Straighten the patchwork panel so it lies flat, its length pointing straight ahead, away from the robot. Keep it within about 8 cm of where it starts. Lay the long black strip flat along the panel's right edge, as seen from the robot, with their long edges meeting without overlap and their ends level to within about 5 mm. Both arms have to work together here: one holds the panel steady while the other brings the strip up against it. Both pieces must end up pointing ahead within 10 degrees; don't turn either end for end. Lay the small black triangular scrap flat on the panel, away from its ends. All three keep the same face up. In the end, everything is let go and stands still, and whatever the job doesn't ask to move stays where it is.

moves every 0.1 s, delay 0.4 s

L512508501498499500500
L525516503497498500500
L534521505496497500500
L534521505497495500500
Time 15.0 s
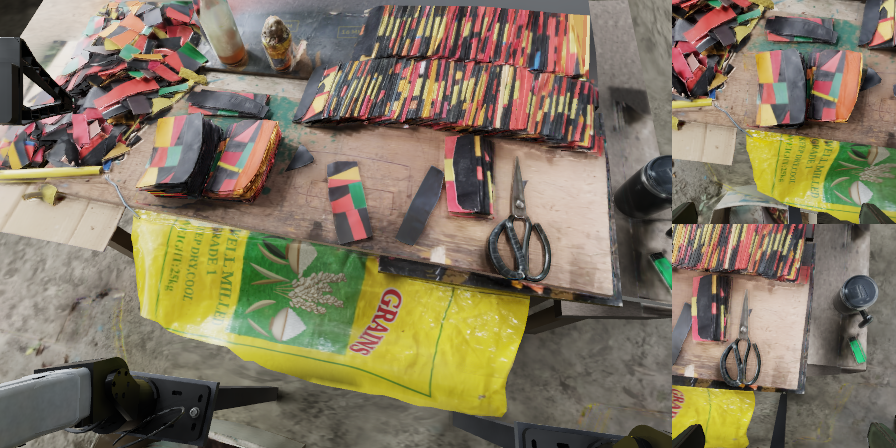C566 R593565297503589546599502490092 L418566316506589545600498491093

L532521505497493500500
L521516504497493500500
L521517505497492500495
L525518507497493500495
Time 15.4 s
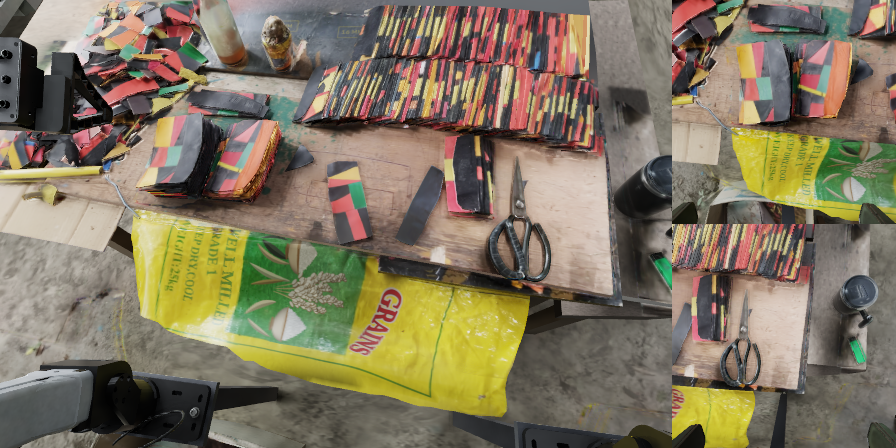C566 R593565297503589546599502490092 L427572317507591541599498488093

L532522506496494500500
L533525506496493501500
L533525506496493501500
L531523506496493500500
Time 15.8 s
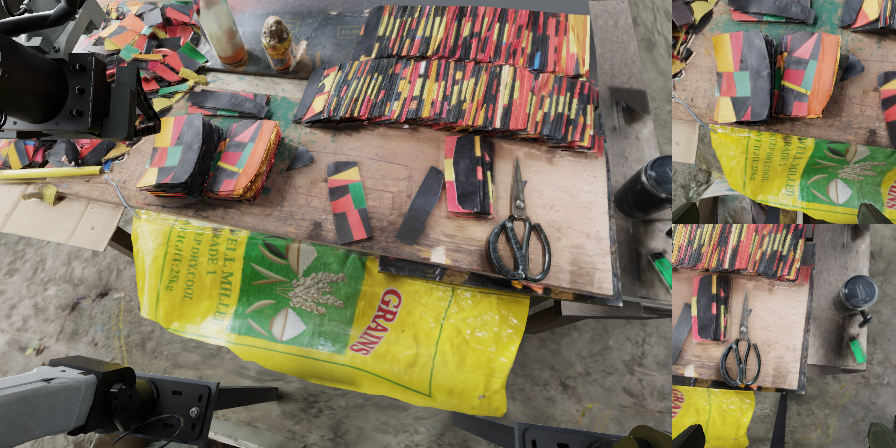C566 R593565297503589546599502490092 L438579318505593536600498492088

L531523506496492500500
L532524506496493500500
L530522506497493500500
L530523506497493500495
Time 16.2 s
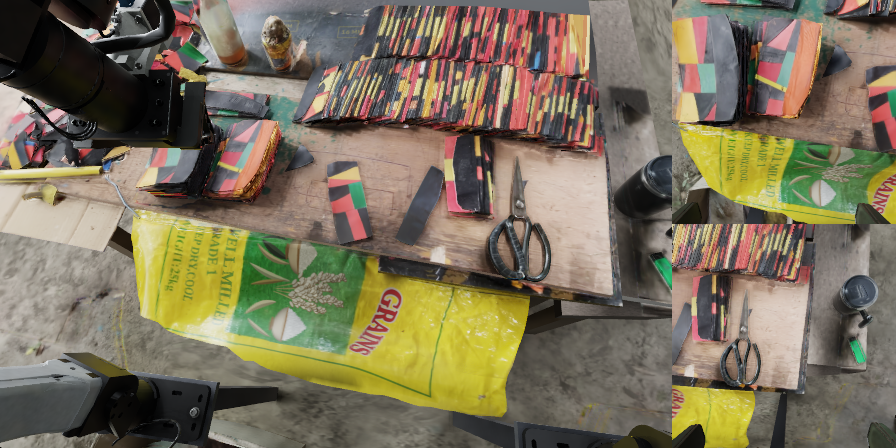C566 R593565297503589546599502490092 L449587319504595531600498494088

L531523506497494500495
L528519506497495500500
L529519507497494499500
L533517510498494498500
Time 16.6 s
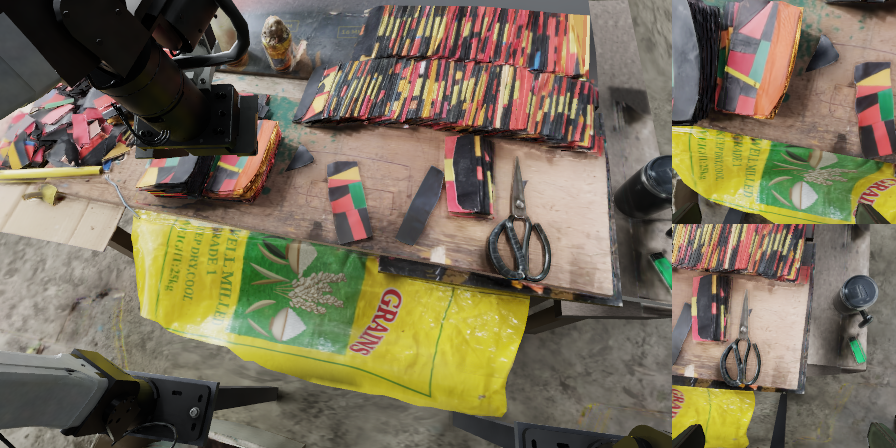C566 R593565297503589546599502490092 L459595320502597525600499499087

L531511510500495497500
L532513509499495497500
L534515509498495497500
L531511509498496497500
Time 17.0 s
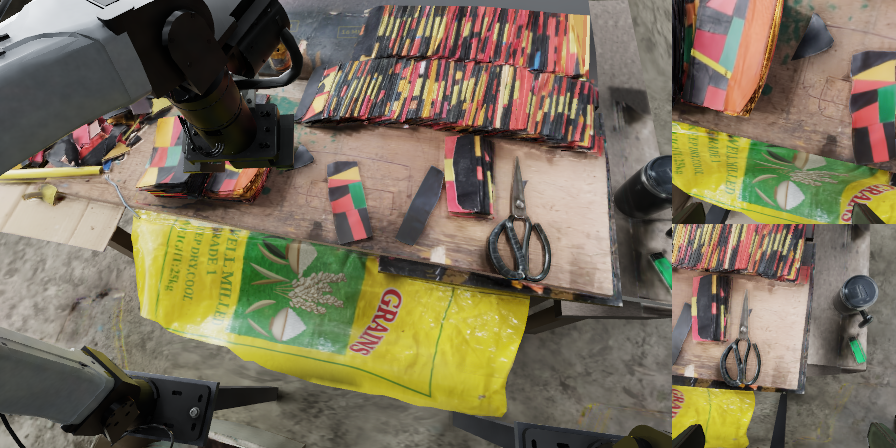C566 R593565297503589546599502490092 L467605320498598517600501503084

L532516507497496497500
L535517508497495496500
L529511506498496496500
L529514505497496496500
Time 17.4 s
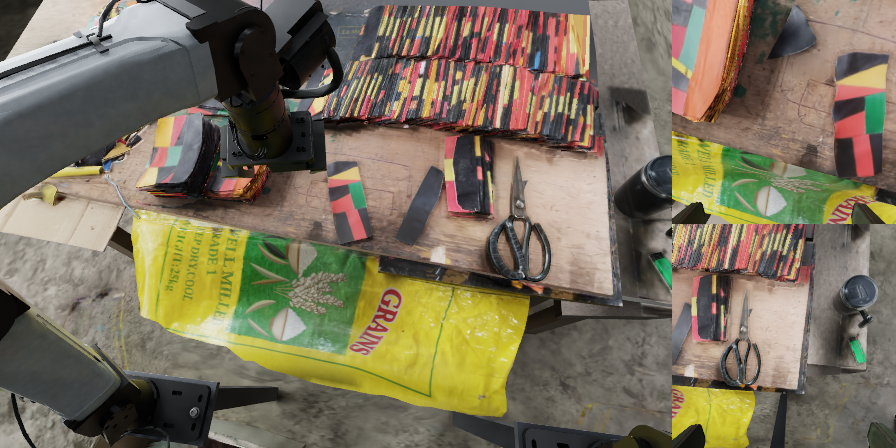C566 R593565297503589546599502490092 L476614322496599512600503507084

L529513506497496496500
L527512506497497496500
L524513504496497497500
L522510503497497496500
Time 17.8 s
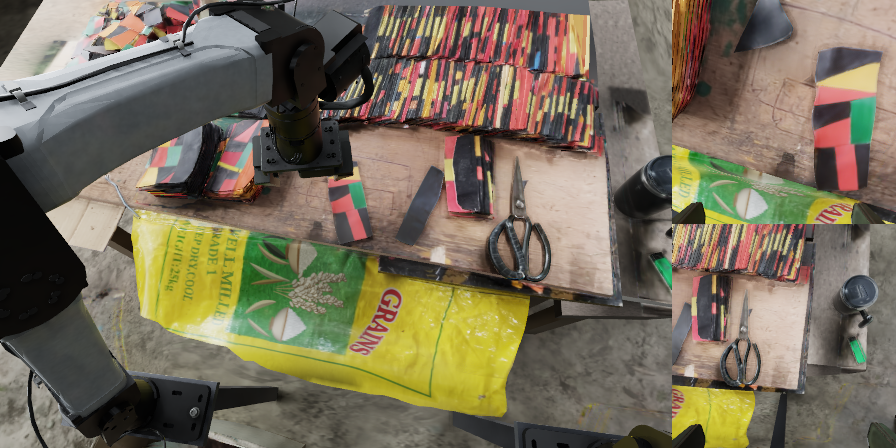C566 R593565297503589546599502490092 L482620323495600507599504510084

L521508503498498496500
L519507502498498497500
L518505502498499497500
L515502502499499497500
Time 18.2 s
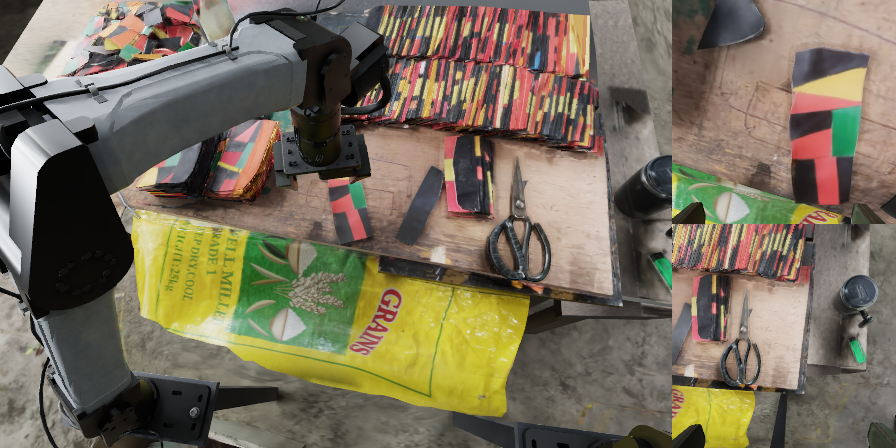C566 R593565297503589546599502490092 L488625324496600504599504513084

L513501502
L513501502499499498500
L514503502
L514505501498499498500
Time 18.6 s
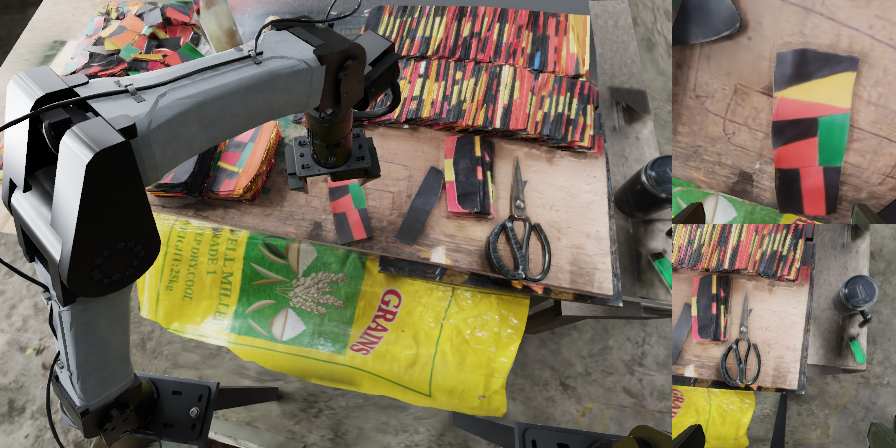C566 R593565297503589546599502490092 L491629325496600501599503515084

L512503500498499498500
L511500501
L509498501
L509497501
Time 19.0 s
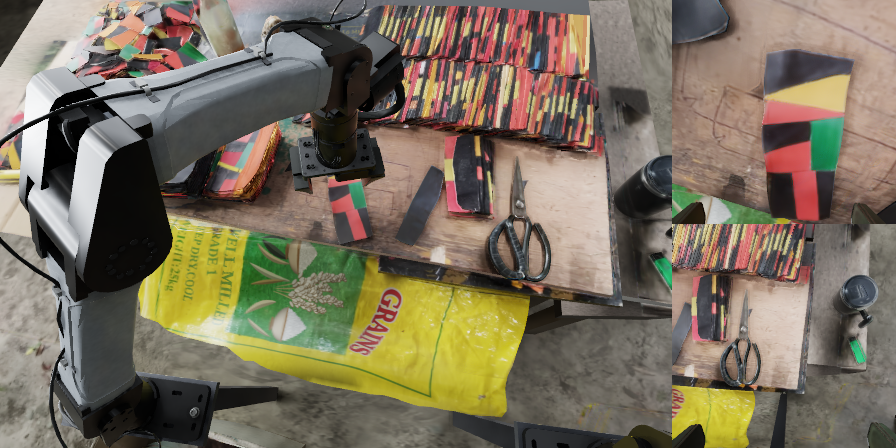C566 R593565297503589546599502490092 L493630325496600500599504516084

L509497501
L508497501
L507498500
L504500499
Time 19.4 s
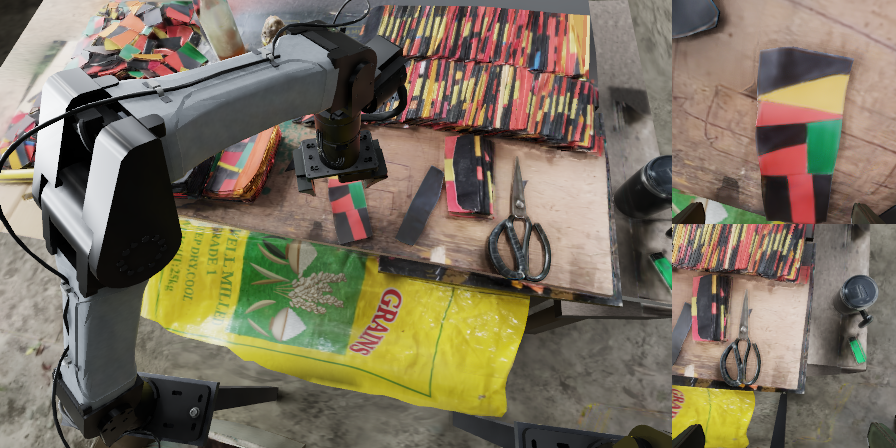C566 R593565297503589546599502490092 L494631325496600498598504517084

hold
hold
hold
hold
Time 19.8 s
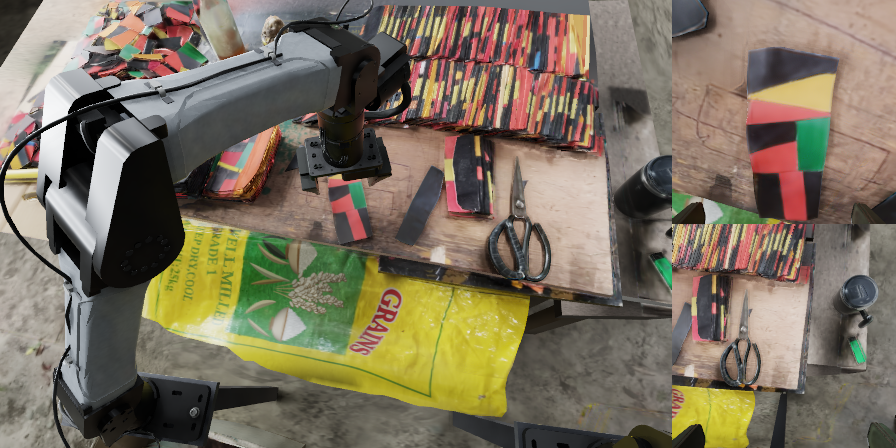C566 R593565297503589546599502490092 L495631325498600499599502517084

L501508501
L502517501
L501516500
L498519498
L496520496
L495522496
L495519495
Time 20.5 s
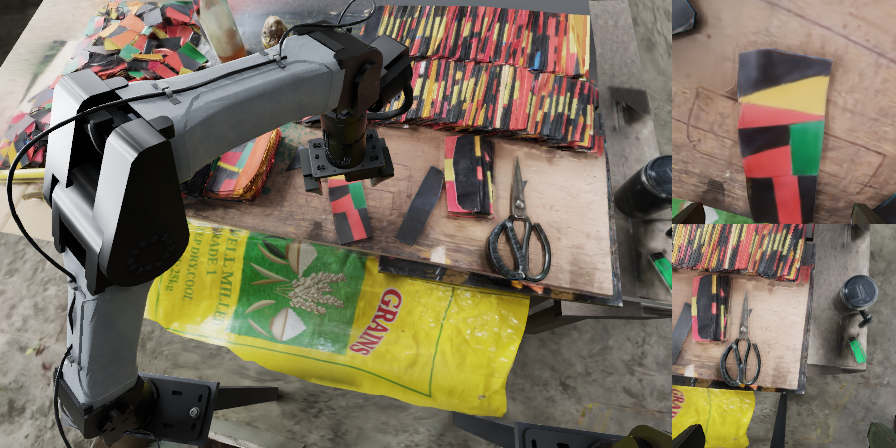C566 R593565297503589546599502490092 L497632326499600499599501517084

L495517495
L495516496
L495517496
L495515495
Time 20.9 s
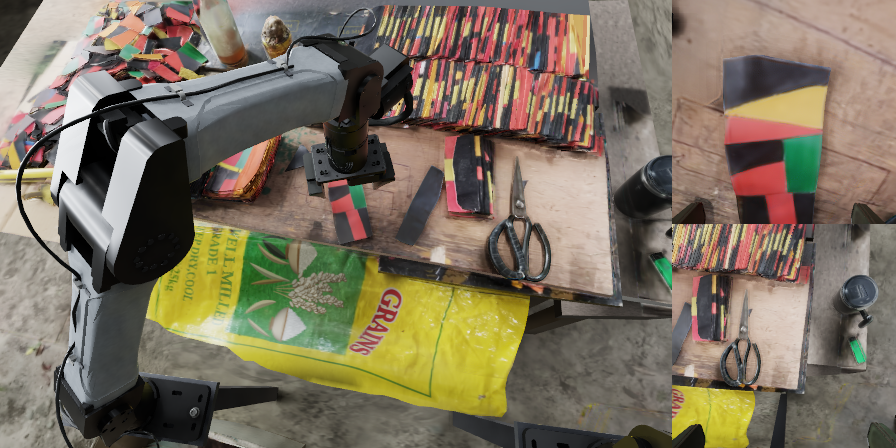C566 R593565297503589546599502490092 L497636326499600499599501517084

L495515495
L495515495
L495514496
L495512495
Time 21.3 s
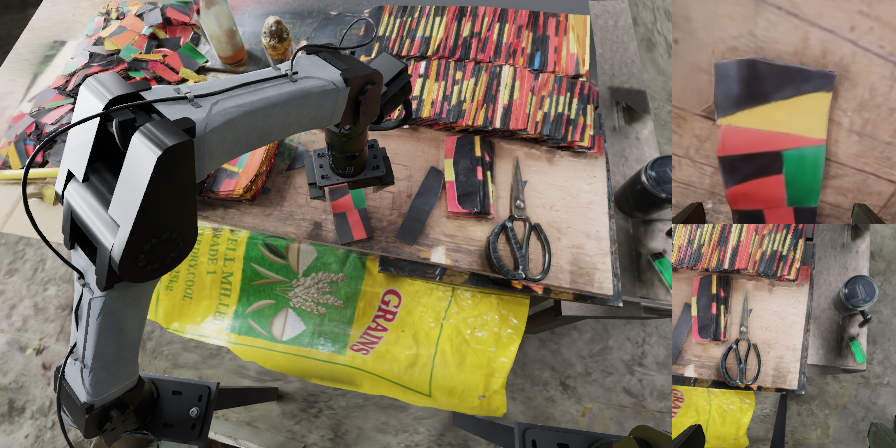C566 R593565297503589546599502490092 L497639327499600499599501517084

L495509495
L495508496
L495508496
L495508496
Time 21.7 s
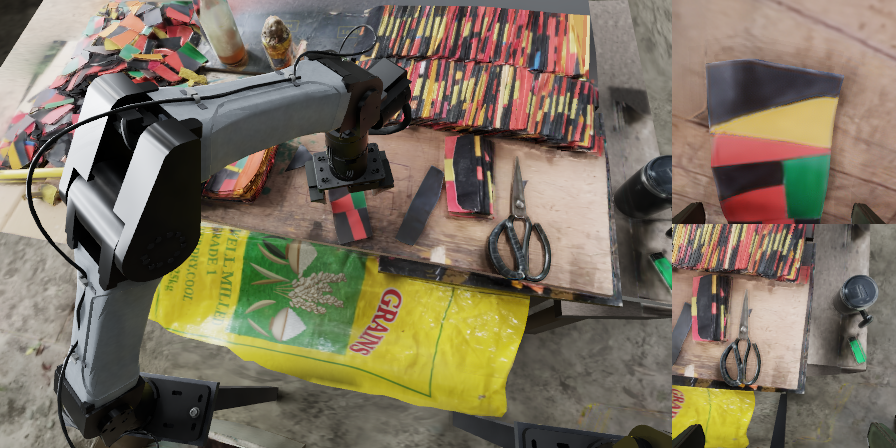C566 R593565297503589546599502490092 L497641326499600499599501517084

L496506497
L498503498
hold
hold
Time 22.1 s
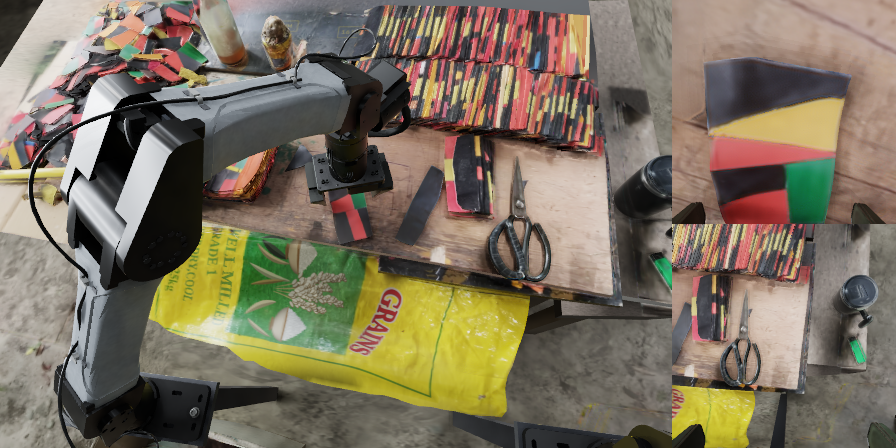C566 R593565297503589546599502490092 L497642326499600499599502517084

hold
L499500500500501500471
L499500500500501500471
L498500499500501501486
L498500499500500501493
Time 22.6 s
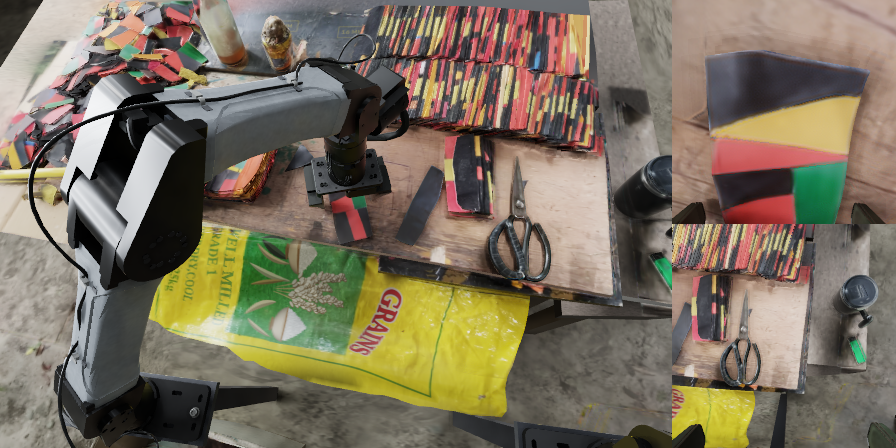C566 R593565297503589546599502490092 L496643325498600498599502517084

L498500499500500501493
L498500499500500501493
L498496499
L498493499
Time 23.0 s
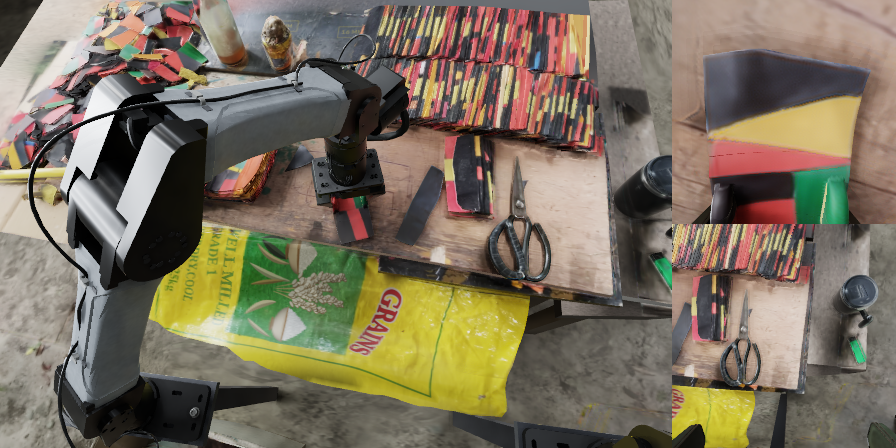C566 R593565297503589546599502490092 L497643325499600498599501517062

L499493501500507500490
L500494503501513500490
L500494503501518500490
L501494504501521500490
L501494505501519500490
L502494506501517500490
L502496506501512500490
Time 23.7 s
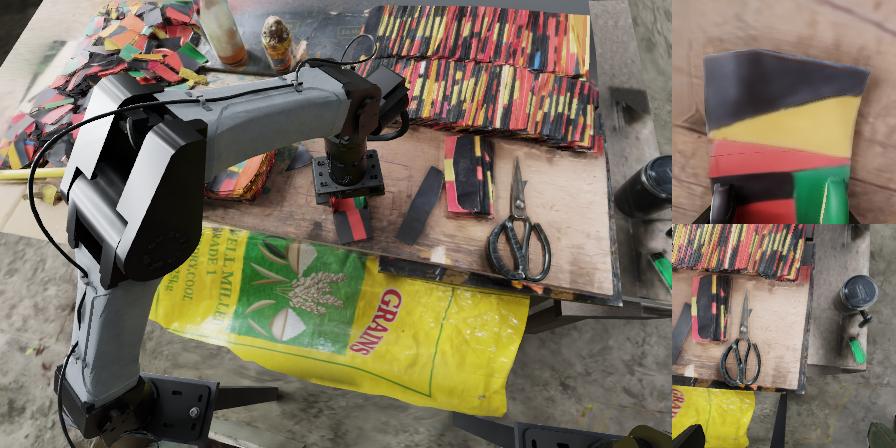C566 R593565297503589546599502490092 L497643325499600498599501511062

L502499506501507500490
L502498506501504499490
L502498506501503500490
L501498505501502500515
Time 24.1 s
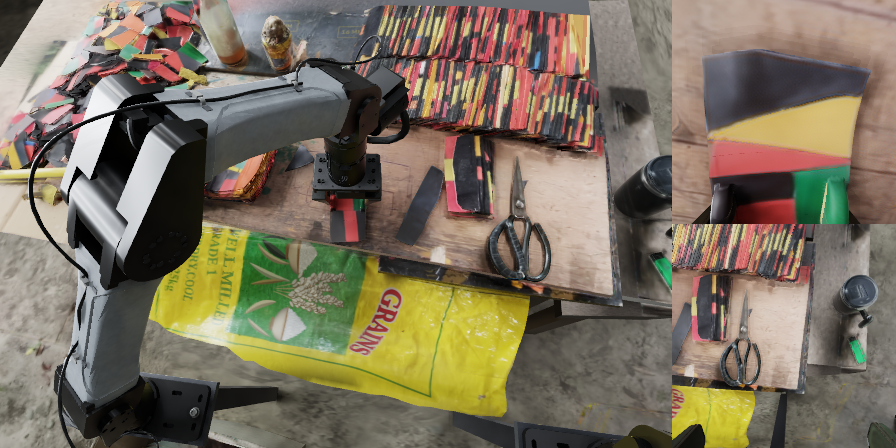C566 R593565297503589546599502490092 L496643325498600497600502495062

L502498506501502500515
L502498505501502500510
L502499505
L502498505
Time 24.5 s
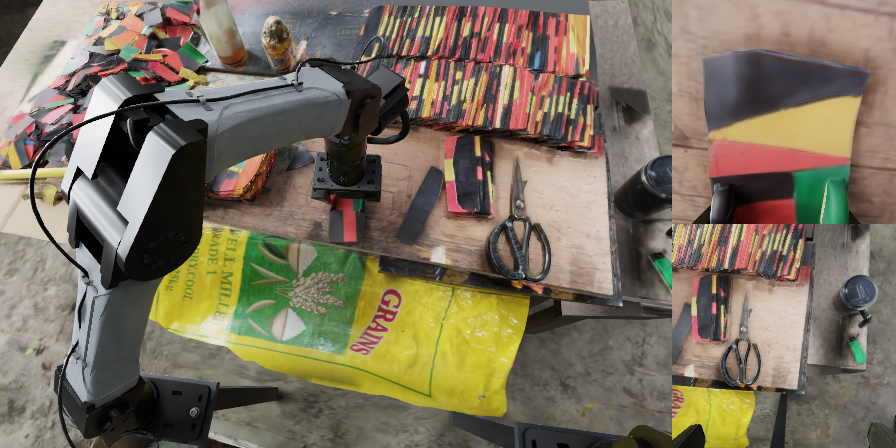C566 R593565297503589546599502490092 L496643325498600497600502491063

L501498504
L500498503
L500499503
L500498502
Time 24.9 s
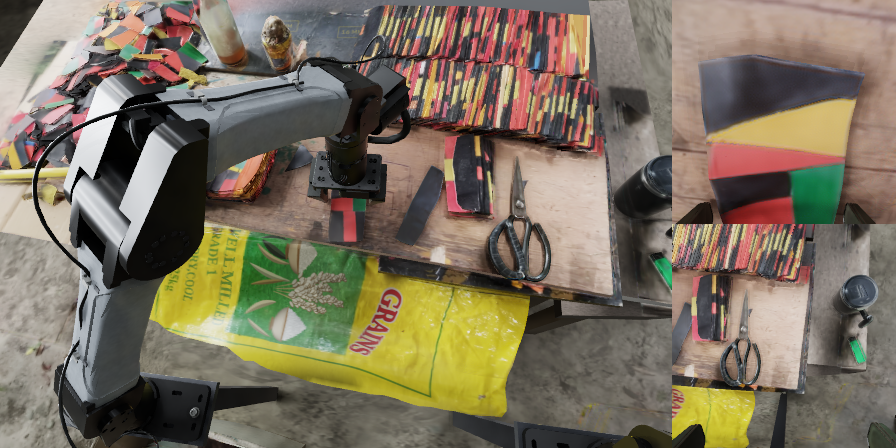C566 R593565297503589546599502490092 L497643326498600498599501490075

L500498501
hold
L499498501
hold
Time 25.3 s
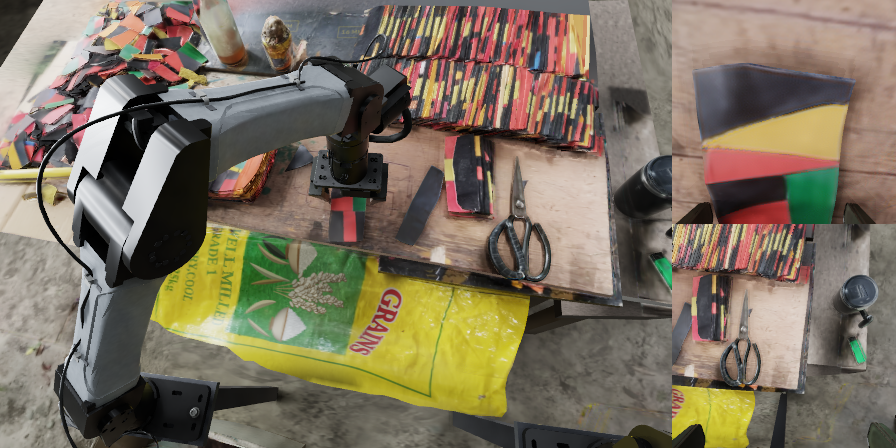C566 R593565297503589546599502490092 L497643326499600498599501489075

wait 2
R491507503499501500500 L501492502502499499500
R483515507497502501500 L502486503503499498500
R475523510496504501492 L503482504504499497500
R472525510496506501492 L504477505505499496500
R472527510495508501500 L504472506505499495500
R484518506497508500500 L504473505505499495500
R484519507497509500495 L506470505505500494500
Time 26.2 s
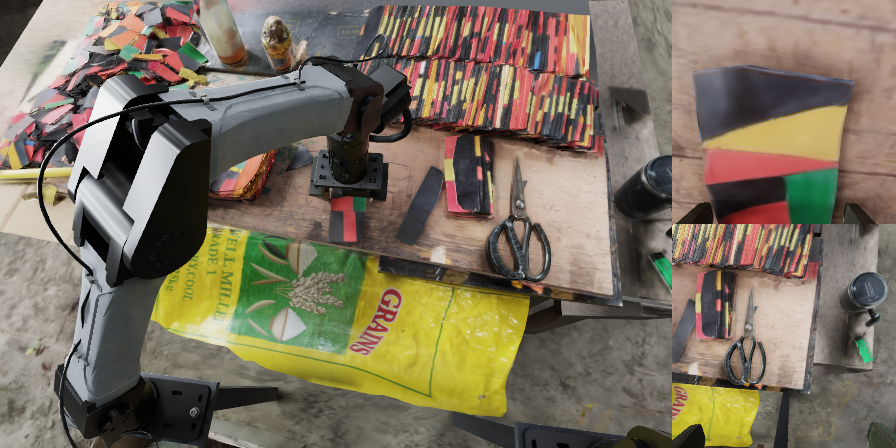C566 R589568299501590544600503492090 L497643326498600498599501489075

R480523510497509500495 L506469504505500494500
R475527511495508501500 L506468504505500493500
R475530511494509501495 L504471502504500491487
R474530512494509501495 L502475500503500489487
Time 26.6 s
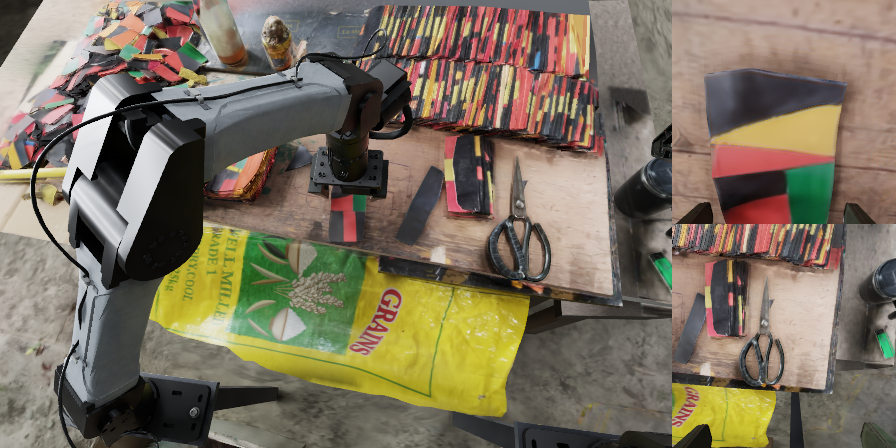C566 R580576302501592540599504489084 L497641327499600500599501489075

R476527511495509500500 L499481496500500489493
R476528511495509500494 L495488493497500487476
R475528511495509500495 L494492492495500485476
R477526510496509500500 L495491491495501485488
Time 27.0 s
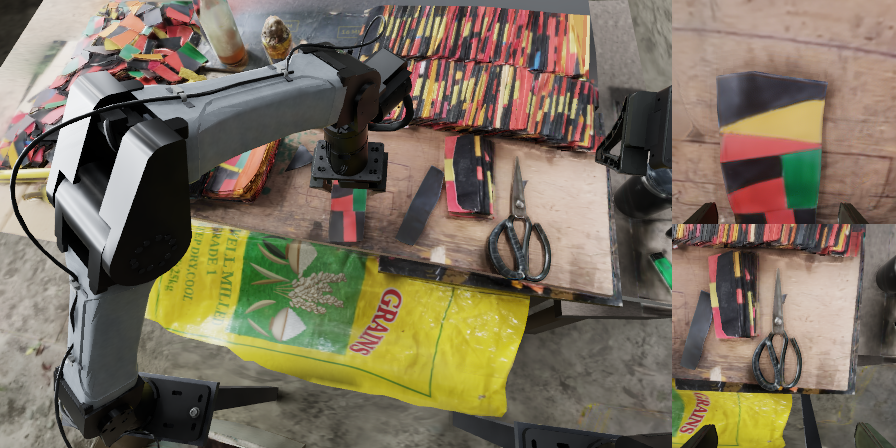C566 R571584305502594534599504485077 L498637328503600504599498489066

R477527509495509501495 L497490490495501483476
R476528510495509501495 L498491489495502480476
R479524509496507500500 L498491489495502483488
R478525510496507500494 L498493489494502482484
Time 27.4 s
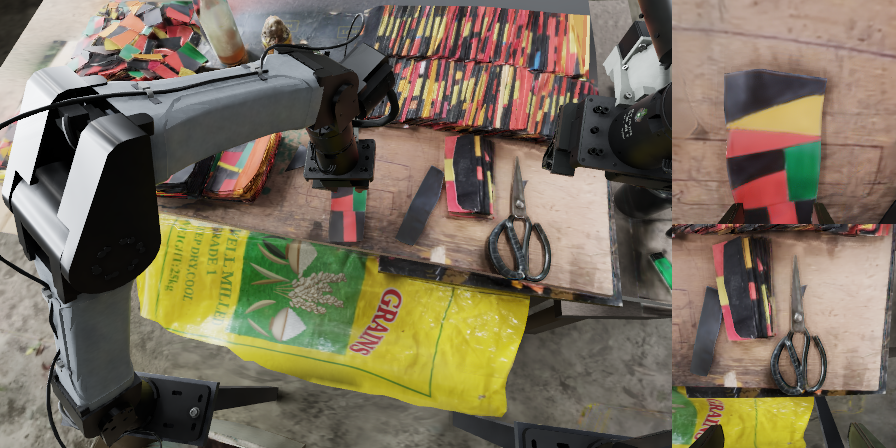C566 R560594309502596527598504479071 L496636327513599502599487490039

R476525511496508501494 L501494490494502480484
R480520510497507501500 L501493490495502482500
R477519512497507501495 L501494491494502481500
R473518516498508502495 L502495491494503479500
